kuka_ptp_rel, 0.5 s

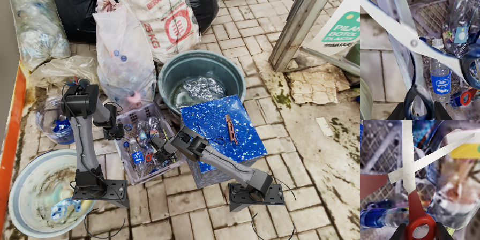R joints 57 186 119 -8 0 20, 265 105 -336, 13 22 -97, 60 -79 -9, 34. L joints 4 139 53 5 -2 -11, 324 346 -179, 13 5 -99, 26 -96 -1, 34. Camera -167 -28 908, 48 3 -88, 3 -100 -2

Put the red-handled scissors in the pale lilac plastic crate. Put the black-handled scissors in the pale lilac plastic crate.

R: PTP_REL {A1 0.03, A2 4.00, A3 4.23, A4 0.22, A5 0.02, A6 0.04}
R: GRIP(0.0)
L: PTP_REL {A1 0.09, A2 -0.06, A3 0.01, A4 -0.07, A5 0.01, A6 0.08}
L: GRIP(0.0)
